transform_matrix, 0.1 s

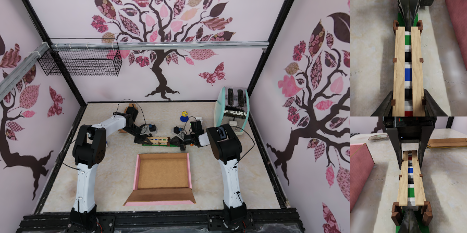R 402 -42 22, 6 95 -31, 100 -7 -2, 0. L 415 69 29, -5 -66 -75, -100 8 0, 39. Camera -143 -54 879, 65 -2 -76, -3 -100 0
right matrix: 0.045 0.997 0.063 0.402 0.307 -0.074 0.949 -0.042 0.951 -0.024 -0.309 0.022; gripper: 0.000
left matrix: -0.061 -0.997 -0.055 0.415 -0.746 0.082 -0.661 0.069 0.663 0.001 -0.749 0.029; gripper: 0.039

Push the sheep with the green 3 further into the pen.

right matrix: -0.024 0.999 0.028 0.398 0.287 -0.020 0.958 -0.011 0.958 0.031 -0.286 0.035
left matrix: -0.106 -0.991 -0.084 0.408 -0.680 0.134 -0.721 0.043 0.725 -0.019 -0.688 0.043; gripper: 0.020
